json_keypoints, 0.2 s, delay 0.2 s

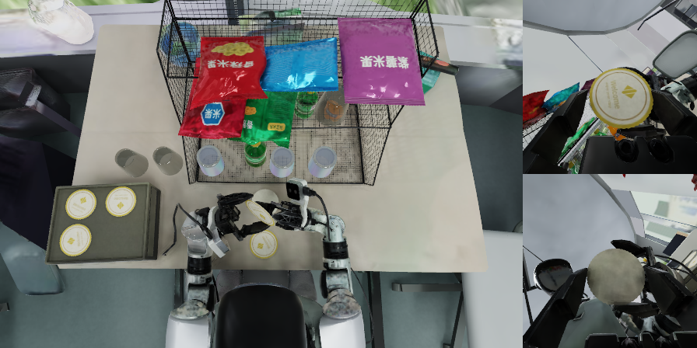R 221 -5 218, 3 73 68, 36 63 -69, 77. L 221 7 224, 13 -88 46, -58 -44 -68, 82. Camera 136 -3 843, 26 0 -96, -3 -100 -1
{"right": {"points": [217.4, -92.6, 136.2, 203.7, -35.7, 251.7, 239.2, 25.5, 184.7]}, "left": {"points": [206.1, 112.1, 168.6, 191.8, -15.8, 188.9, 250.9, 29.0, 258.4]}}

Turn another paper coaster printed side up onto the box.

{"right": {"points": [217.6, -93.0, 136.2, 206.2, -32.5, 247.7, 237.5, 21.3, 188.8]}, "left": {"points": [205.6, 111.0, 167.9, 196.3, -13.4, 193.7, 245.8, 24.3, 252.1]}}
